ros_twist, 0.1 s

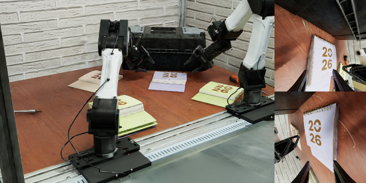R 321 -283 75, 55 50 -67, -50 -44 -74, 46. L 449 -151 69, 4 -81 -59, -32 -57 76, 46. Camera -753 683 563, 77 -50 -39, -54 -84 1

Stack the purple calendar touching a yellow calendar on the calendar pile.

right_twist: {linear: {x: 0.000, y: 0.000, z: 0.000}, angular: {x: 0.00, y: 0.00, z: 0.00}}
right_gripper: {position: 0.045}
left_twist: {linear: {x: 0.000, y: 0.000, z: 0.000}, angular: {x: 0.00, y: 0.00, z: 0.00}}
left_gripper: {position: 0.045}
